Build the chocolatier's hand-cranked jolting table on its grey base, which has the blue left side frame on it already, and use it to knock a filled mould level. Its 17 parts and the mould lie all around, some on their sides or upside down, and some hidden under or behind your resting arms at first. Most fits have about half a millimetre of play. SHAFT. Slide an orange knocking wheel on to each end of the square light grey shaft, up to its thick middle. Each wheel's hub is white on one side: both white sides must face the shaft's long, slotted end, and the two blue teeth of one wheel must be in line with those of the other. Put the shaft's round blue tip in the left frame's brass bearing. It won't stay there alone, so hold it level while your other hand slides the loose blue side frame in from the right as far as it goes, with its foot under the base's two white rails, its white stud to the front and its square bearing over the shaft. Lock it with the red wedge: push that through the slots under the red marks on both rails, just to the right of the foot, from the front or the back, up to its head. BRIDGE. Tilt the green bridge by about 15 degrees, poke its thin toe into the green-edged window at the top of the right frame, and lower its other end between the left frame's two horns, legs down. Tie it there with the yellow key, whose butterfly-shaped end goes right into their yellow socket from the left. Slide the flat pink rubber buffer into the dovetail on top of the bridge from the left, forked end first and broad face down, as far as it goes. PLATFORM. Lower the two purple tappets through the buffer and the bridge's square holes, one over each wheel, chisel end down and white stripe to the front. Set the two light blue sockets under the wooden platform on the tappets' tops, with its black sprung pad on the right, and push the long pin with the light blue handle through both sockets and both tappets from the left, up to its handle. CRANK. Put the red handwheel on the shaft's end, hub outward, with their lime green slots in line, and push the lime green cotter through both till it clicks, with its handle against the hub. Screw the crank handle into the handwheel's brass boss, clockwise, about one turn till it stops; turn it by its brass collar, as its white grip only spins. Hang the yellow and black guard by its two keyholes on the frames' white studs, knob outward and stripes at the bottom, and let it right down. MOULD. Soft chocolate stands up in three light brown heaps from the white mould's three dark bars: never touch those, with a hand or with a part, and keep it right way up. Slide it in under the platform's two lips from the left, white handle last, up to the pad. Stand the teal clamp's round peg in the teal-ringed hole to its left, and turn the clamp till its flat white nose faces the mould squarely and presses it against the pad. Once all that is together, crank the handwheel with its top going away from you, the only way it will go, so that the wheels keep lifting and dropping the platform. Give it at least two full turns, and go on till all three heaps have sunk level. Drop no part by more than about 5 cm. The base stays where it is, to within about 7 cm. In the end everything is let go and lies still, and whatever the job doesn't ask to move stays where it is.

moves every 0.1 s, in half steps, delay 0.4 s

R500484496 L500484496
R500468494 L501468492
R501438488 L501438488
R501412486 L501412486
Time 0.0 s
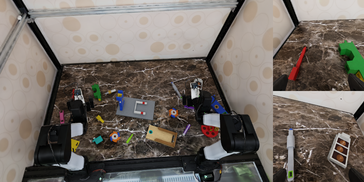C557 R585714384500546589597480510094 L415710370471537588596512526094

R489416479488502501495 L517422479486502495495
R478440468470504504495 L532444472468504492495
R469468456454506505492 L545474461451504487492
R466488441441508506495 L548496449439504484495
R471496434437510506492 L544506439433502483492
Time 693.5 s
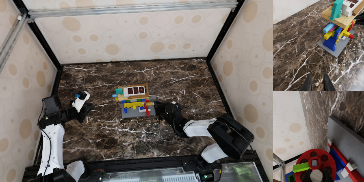C557 R526712363455542579500588453015 L443684344559552562573500431019

R483504487494490500500
R483504489494490500500
R483504489496490500500
R483504489496490500500
R483504489496490500500
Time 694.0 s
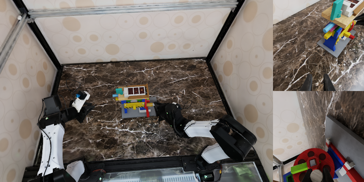C557 R526713362455544578500587451015 L443684344559552562573500431019

R483504489496490500500
R478482496502490506500
R472458504507492511500
R465430516517492517500
R460402527526494526500
R462400529524494526500
R462396531524496524500
R463392536524496524500
R465390538524496524500
R467390540526496524500
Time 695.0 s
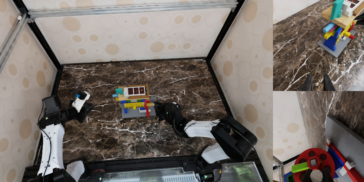C557 R526712362455544578500587451015 L443684344559552562573500431019

R467390542526496524500
R467390544526496524500
R469390546527496522500
R471400544523496520500
R473412540521496517500
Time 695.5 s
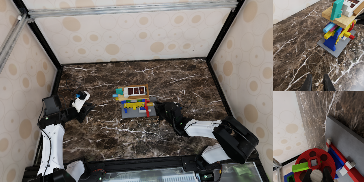C557 R526712363456547577502586449015 L443684344559552562573500431019

R475418540519496517500
R475424540519496515500
R478416551523498516500
R482408559525502518500
R482414561525502516500
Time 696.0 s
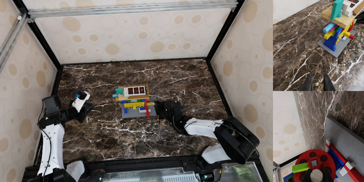C557 R526712363456549575503584446015 L443684344559552562573500431019

R484420563523502514500
R485424565523502514500
R487430567523504512500
R487438565521504512500
R489444565519504509500
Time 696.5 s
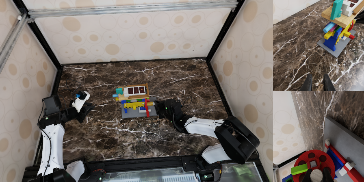C557 R526712364455552573505583444015 L443684344559552562573500431019

R490450563517504509500
R489452565517506509500
R490444563521506510500
R487438565523504512500
R485442565523504512500
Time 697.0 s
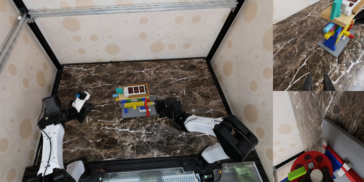C557 R526714365455555570507581441015 L443684344559552562573500431019

R479440565523502512500
R478438563523500514500
R474436560525498516500
R470432558525498516500
R472434556525498516500
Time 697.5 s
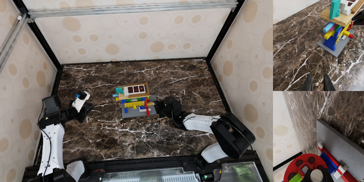C557 R526716366455557569508579439015 L443684344559552562573500431019

R472432554525498516500
R472434554525498516500
R472434554525498516500
R472434554525498516500
R472432552525498516500
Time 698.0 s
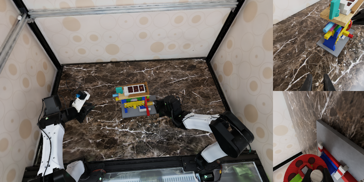C557 R526716367454557568508579440015 L443684344559552562573500431019

R472432552525498516500
R472434552525498516500
R467472508529498520500
R465512461530496524500
R460492467532494528500
R454472477524490526500
R453468485511486521500
R455464485507484519500
R453458487507484519500
R453452489509484521500
R453446491509484521500
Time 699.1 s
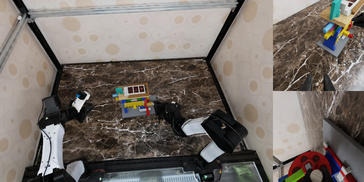C557 R526715365455541579500589454015 L443684344559552562573500431019

R453440491510484523500
R452434493510486523500
R452434495512486523500
R452432497512486525500
R452428497512486525500
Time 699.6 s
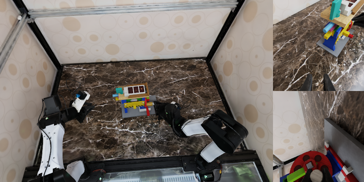C557 R526714365455540580499589455015 L443684344559552562573500431019

R452426499512486525500
R454424499512486525500
R456430499510486523500
R460438497509486519500
R467456492503486514500
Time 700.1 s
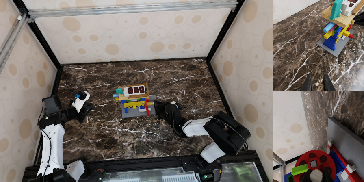C557 R526713365456540580499589455015 L443684344559552562573500431019

R471474486497486508500
R477492480494486504500
R484510477488488497500
R481510481490488499500
R481508485492488499500
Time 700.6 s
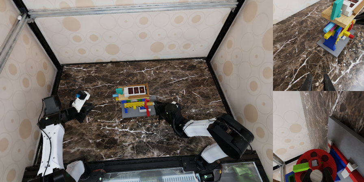C557 R526712364455541579499588453015 L443684344559552562573500431019

R481506487494488500500
R481504487494488500500
R481504487494488500500
R481504487494488500500
R481504487494488500500
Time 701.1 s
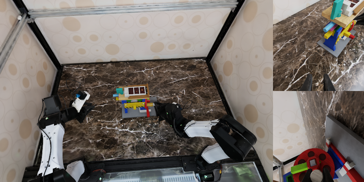C557 R526713362455544578500587451015 L443684344559552562573500431019

R481504489496488502500
R474480496502490506500
R470458504507490511500
R463428515517492519500
R458400527524494526500
R460398529524494526500
R460394531524494526500
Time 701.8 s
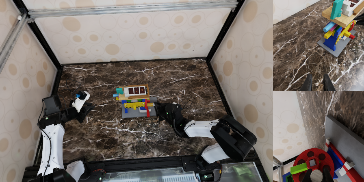C557 R526713362455544578500587451015 L443684344559552562573500431019

R462394533524494524500
R463390538526496524500
R465390540526496524500
R467388542526496524500
R467390544526496524500
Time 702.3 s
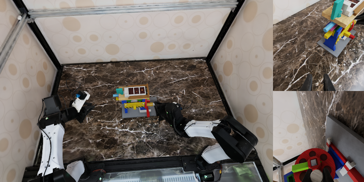C557 R526712362456545577501587450015 L443684344559552562573500431019

R467390546526496524500
R469400542523494522500
R471410540521494517500
R473418540519494515500
R473424540519494515500
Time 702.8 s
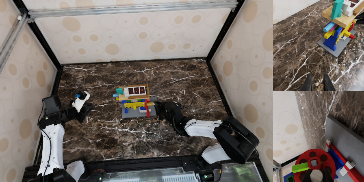C557 R526712363457548576502585448015 L443684344559552562573500431019

R477416548523498516500
R478406559527500518500
R480414561525502516500
R482420561523502514500
R484424563523502514500
